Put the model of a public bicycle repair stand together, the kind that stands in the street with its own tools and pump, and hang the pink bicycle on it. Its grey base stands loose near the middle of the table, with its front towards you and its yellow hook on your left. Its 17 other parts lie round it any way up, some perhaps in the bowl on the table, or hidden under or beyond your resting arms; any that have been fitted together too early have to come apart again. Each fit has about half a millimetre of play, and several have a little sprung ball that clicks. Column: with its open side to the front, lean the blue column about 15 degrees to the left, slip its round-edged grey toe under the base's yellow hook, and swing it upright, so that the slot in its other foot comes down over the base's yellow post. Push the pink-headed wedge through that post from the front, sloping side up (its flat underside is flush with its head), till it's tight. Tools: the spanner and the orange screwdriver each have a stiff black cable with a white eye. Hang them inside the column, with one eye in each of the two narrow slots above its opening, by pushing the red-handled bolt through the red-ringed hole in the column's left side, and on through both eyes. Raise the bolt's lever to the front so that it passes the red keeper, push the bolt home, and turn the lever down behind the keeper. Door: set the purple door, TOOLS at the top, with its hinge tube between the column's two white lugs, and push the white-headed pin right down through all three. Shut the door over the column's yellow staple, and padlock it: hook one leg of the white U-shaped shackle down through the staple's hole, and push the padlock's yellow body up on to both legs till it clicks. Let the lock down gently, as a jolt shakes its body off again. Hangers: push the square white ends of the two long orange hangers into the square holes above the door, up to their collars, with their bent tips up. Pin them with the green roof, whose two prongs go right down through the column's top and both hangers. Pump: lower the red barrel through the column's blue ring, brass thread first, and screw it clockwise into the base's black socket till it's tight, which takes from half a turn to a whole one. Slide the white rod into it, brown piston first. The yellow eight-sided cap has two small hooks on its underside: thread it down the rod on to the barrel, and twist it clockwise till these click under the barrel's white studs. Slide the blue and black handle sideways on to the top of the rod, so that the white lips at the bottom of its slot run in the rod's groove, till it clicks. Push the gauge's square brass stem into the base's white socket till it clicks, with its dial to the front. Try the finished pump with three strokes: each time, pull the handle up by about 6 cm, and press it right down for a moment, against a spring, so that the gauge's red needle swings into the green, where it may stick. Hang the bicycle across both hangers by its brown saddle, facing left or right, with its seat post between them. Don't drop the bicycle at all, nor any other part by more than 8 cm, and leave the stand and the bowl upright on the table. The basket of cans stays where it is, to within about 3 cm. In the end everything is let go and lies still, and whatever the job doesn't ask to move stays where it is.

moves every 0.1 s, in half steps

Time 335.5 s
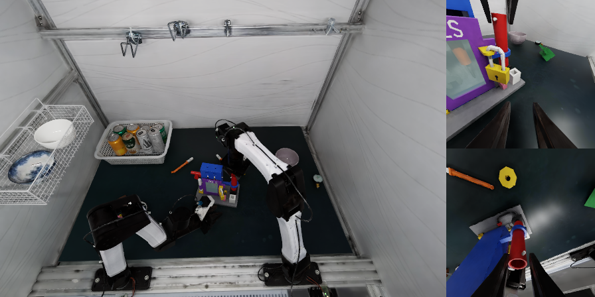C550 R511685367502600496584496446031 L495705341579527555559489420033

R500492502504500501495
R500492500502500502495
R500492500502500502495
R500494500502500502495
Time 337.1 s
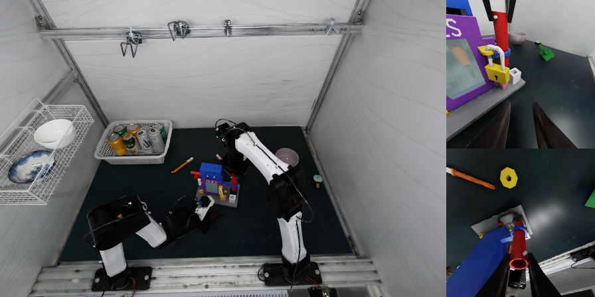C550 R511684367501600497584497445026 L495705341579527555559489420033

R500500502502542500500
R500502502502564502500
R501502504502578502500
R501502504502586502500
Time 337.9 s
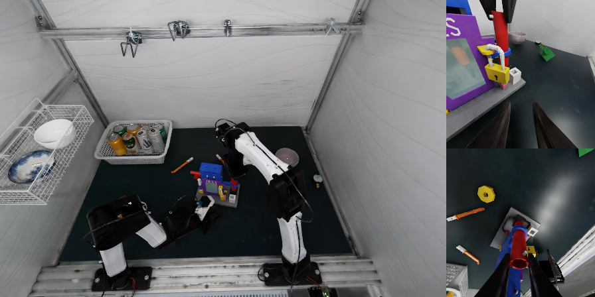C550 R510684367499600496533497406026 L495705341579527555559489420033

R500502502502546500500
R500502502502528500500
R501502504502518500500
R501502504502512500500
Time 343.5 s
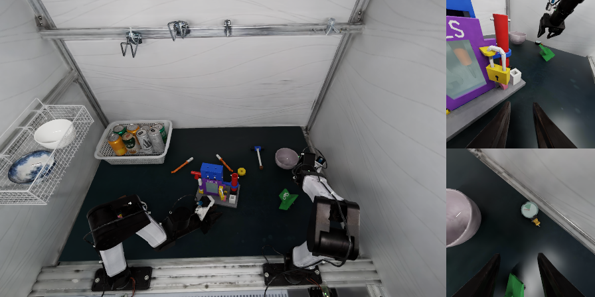C550 R595703373541580543572500431057 L495705341579527555559489420033

R598518553527480474500
R579520548521484479500
R555506547520488485500
R540494545520492487500
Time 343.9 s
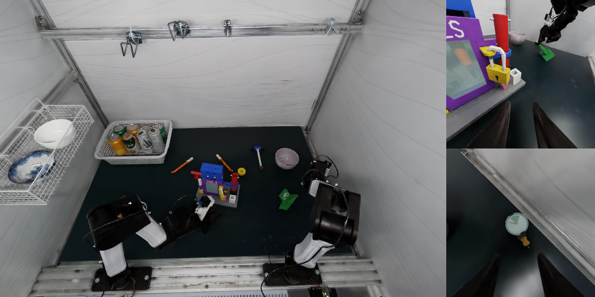C550 R605712374543578545576496435057 L495705341579527555559489420033

R526484541519494491500
R519480536519496491500
R516476530517498494500
R516474528517500494500
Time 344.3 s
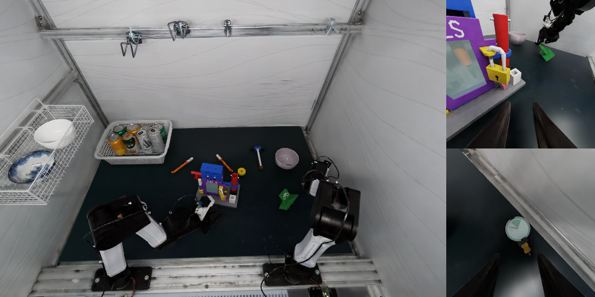C550 R607714376543577547577496437057 L495705341579527555559489420033

R516474526517502494500
R515474524517502494500
R515474524516502496500
R513474522516502496500
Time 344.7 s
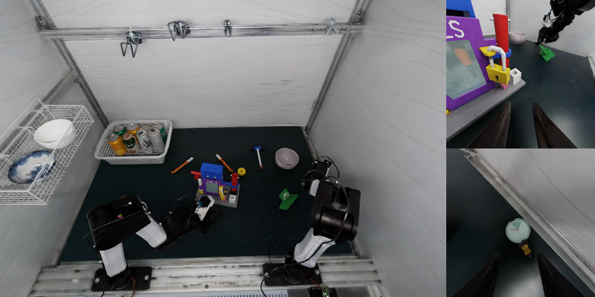C550 R607713377544576549577496437057 L495705341579527555559489420033

R513476520514502496500
R509480519512500496500
R506484513510500497500
R503490508
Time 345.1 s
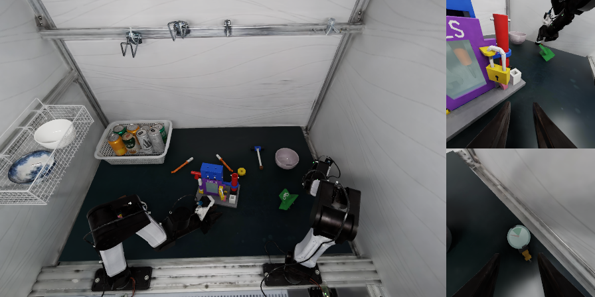C550 R609711379545572552577498436057 L495705341579527555559489420033

R503494504
hold
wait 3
R505504509502500500500
R513508520504502499500
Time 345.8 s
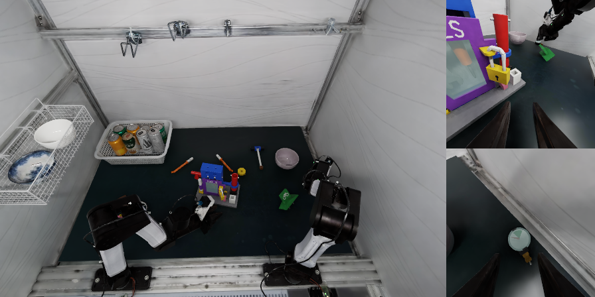C550 R609711380545571553577499436057 L495705341579527555559489420033

R520524528
R524534531500502500500
R524530527
R519520524500500500500
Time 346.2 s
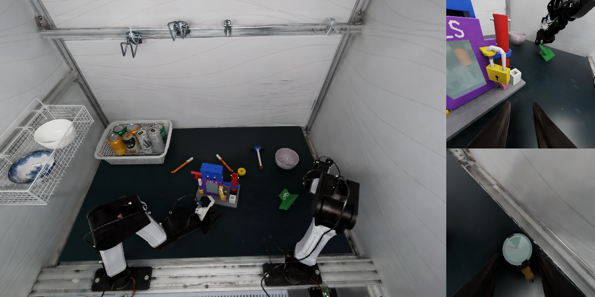C550 R612717383545573551576498435057 L495705341579527555559489420033

R513508518
R508502517
R506500511
R503500510
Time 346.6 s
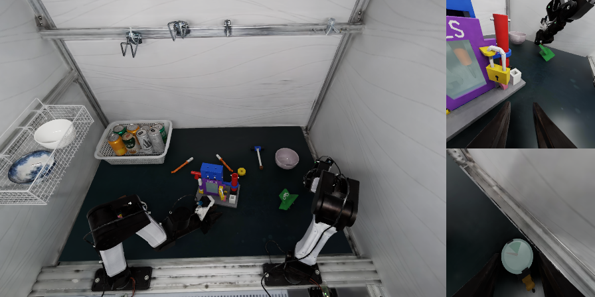C550 R613718384545572552576499435057 L495705341579527555559489420033

R503500508
R503500508
R503502506
R503500506
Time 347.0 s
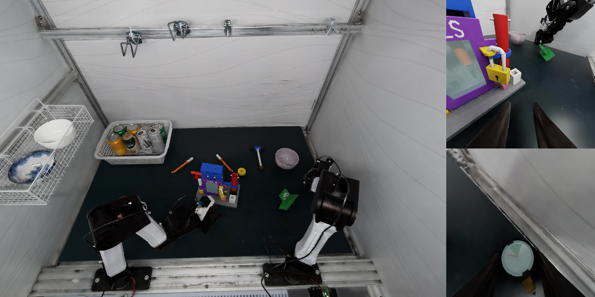C550 R613718385545572552576499435057 L495705341579527555559489420033

R500500502500500498492
R500500502500500498492
R500500500500500500484
R500500500500500500484
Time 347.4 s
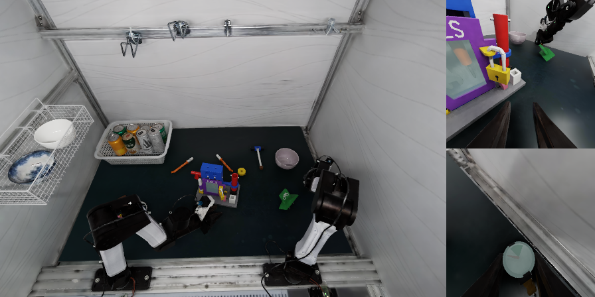C550 R614718385545572553577499436044 L495705341579527555559489420033

R500500500500502500484
R500500500500502500484
R500500500500502500492
R500500498500500500492
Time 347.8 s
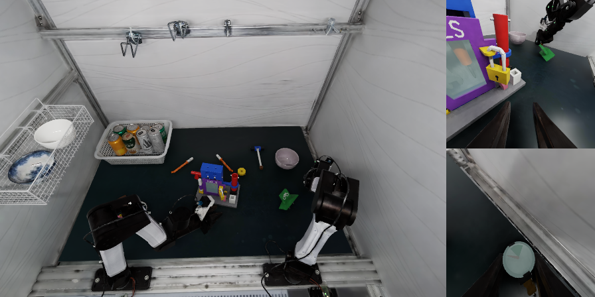C550 R614718385545572553577499436043 L495705341579527555559489420033

R500500498500500500492
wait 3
R495500493496500501490
R488500487492500501490
R483488480492502503490
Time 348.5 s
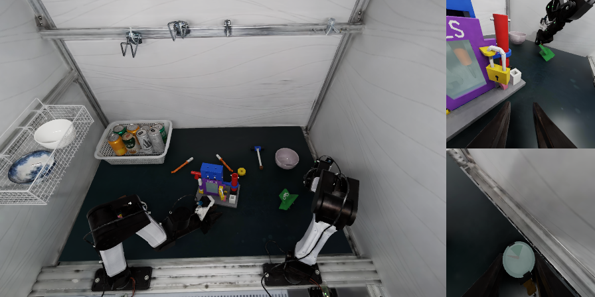C550 R614718385545572552576499436043 L495705341579527555559489420033

R480476468490504503490
R462460457490504503490
R447446453492502501490
R421442442492502501490
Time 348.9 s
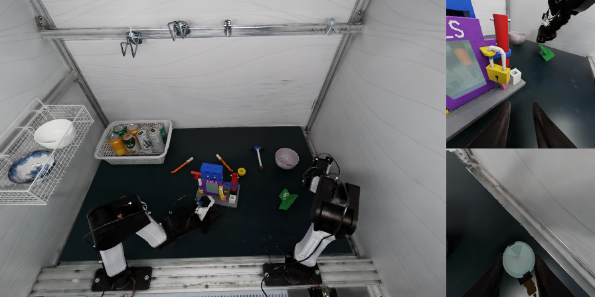C550 R608711381545573551576497435043 L495705341579527555559489420033

R406446430490502501490
R389446424492500501490
R381444426494500499490
R376448432498500498490
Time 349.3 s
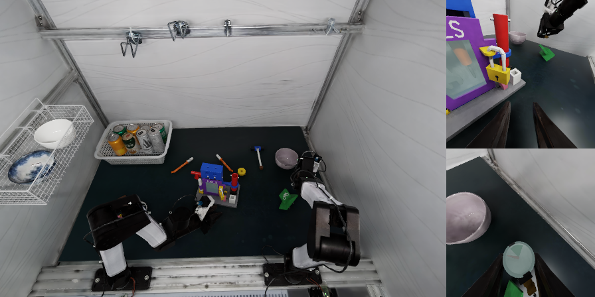C550 R589699375543572554580498440043 L495705341579527555559489420033

R374454437502502498490
R371478441504502501490
R371494445506502501490
R374524449504500501490
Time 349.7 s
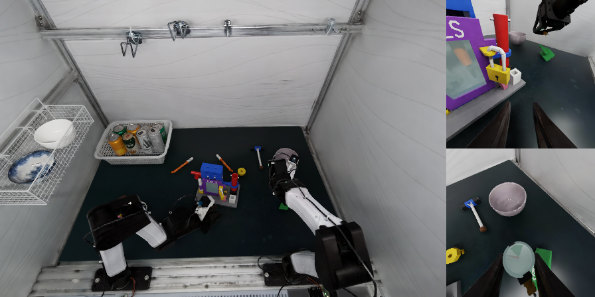C550 R562693371536570562585502448043 L495705341579527555559489420033

R376544452504498501490
R395568454502498500490
R409586456500498498490
R438582462499500496490
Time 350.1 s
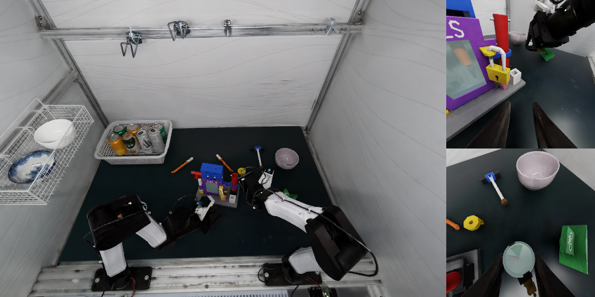C550 R541704364530571563590501456043 L495705341579527555559489420033

R456570472501502496490
R481550482503504495490
R496538486503506495490
R511524488503506494490
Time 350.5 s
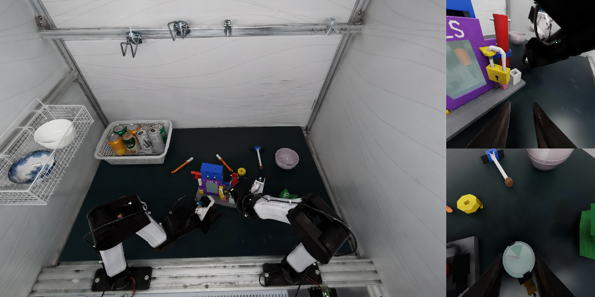C550 R536713361530572563590500457043 L495705341579527555559489420033

R513516490501504494490
R515510490501504494490
R515506490501504494490
R515506490501504492490
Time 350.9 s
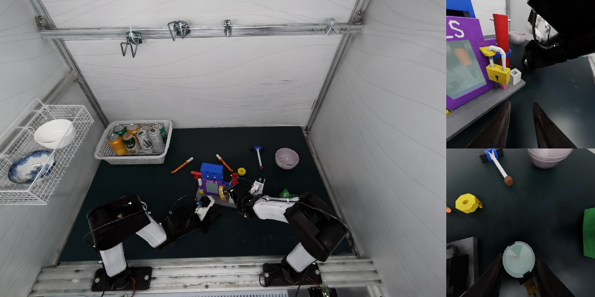C550 R535714362530572563590501456043 L495705341579527555559489420033

R516506488499502492490
R516506488499502492490
R514504488499502492490
R513502490499502492490
